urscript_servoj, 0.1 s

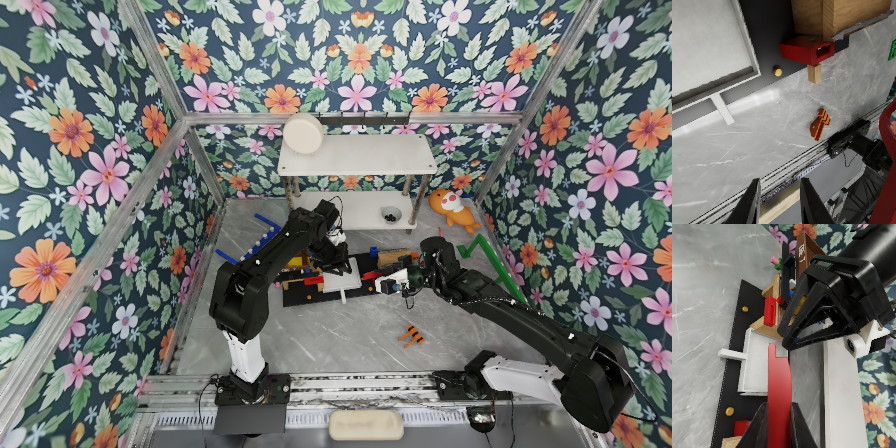R joints 33 67 46 -14 -30 -69, 249 -48 215, 32 80 -51, 74 12 66, 16. L joints -29 104 91 -68 33 -23, 284 48 175, -15 -52 -84, -10 -84 54, 29. Camera -125 84 908, 63 -1 -78, -2 -100 0
servoj([0.5827, 1.1609, 0.7975, -0.2376, -0.5194, -1.1988]) # right
rq_move(213) # right
servoj([-0.4977, 1.8154, 1.5852, -1.1783, 0.5698, -0.4049]) # left
rq_move(177) # left

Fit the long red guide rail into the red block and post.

servoj([0.6352, 1.2205, 0.8407, -0.1382, -0.6940, -1.3140]) # right
rq_move(255) # right
rq_move(174) # left
